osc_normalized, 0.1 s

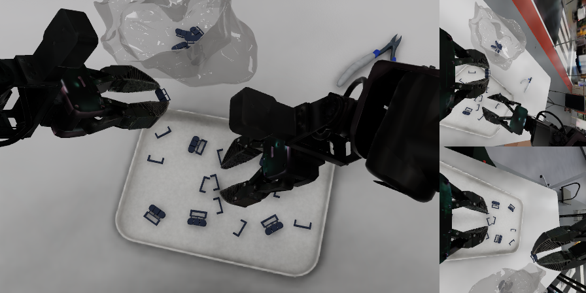R 429 49 34, -1 65 -76, 100 -3 -4, 37. L 517 143 131, 36 -62 -69, -87 -49 -1, 27. Camera 152 -6 852, 37 8 -92, 3 -100 -7

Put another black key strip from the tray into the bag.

[-0.029, -0.026, 0.016, -0.026, 0.020, -0.109, 0.22, 0.061, -0.004, 0.039, 0.006, -0.004, 0.036, 0.66]
